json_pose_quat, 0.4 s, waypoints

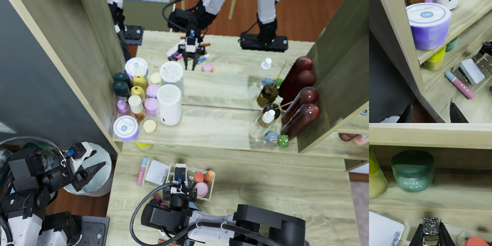R 208 -8 66, 94 2 -34, 3 -100 2, 17. L 207 237 141, 62 -62 -48, -71 -71 0, 41. Camera 16 -23 896, 40 2 -92, 8 -100 1
{"right": {"position": [0.208, -0.008, 0.066], "rotation": [0.001, 0.820, 0.019, 0.573], "gripper": 0.017}, "left": {"position": [0.207, 0.237, 0.141], "rotation": [0.193, 0.795, -0.331, 0.471], "gripper": 0.041}}

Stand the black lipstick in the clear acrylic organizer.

{"right": {"position": [0.209, -0.011, 0.058], "rotation": [0.002, 0.818, 0.012, 0.576], "gripper": 0.002}, "left": {"position": [0.207, 0.238, 0.141], "rotation": [0.193, 0.795, -0.331, 0.470], "gripper": 0.040}}
